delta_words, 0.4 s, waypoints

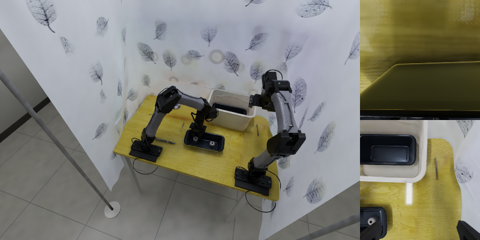R 445 688 738, 14 89 43, 96 -1 -29, 92. L 108 953 728, -13 94 -32, 95 2 -32, 32. Camera 998, 0 73 68, 100 0 0

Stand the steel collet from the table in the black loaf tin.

R right 0 L right 3 down 2 near 10 tipnear 4 ccw 1 close 32
